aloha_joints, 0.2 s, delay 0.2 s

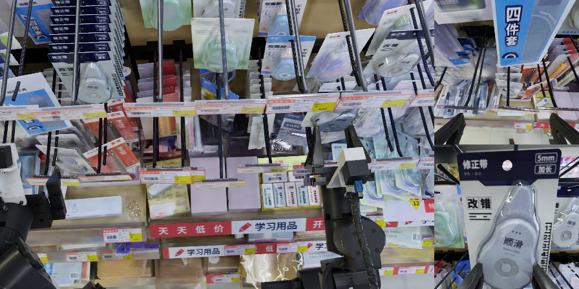R joints 5 29 51 -7 4 -1, 224 -224 456, 96 1 28, 1 -100 0, 50. L joints 41 59 103 -86 33 26, 193 276 411, 83 1 -56, 0 -100 -1, 93. Camera -83 -15 1213, 36 -3 -93, -8 -100 0
[0.717, 1.024, 1.805, -1.507, 0.573, 0.461, 1.00, 0.081, 0.500, 0.895, -0.114, 0.070, -0.019, 0.54]

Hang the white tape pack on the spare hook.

[0.717, 1.024, 1.805, -1.507, 0.573, 0.461, 1.00, -0.135, 0.507, 0.897, -0.060, -0.176, 0.059, 0.36]
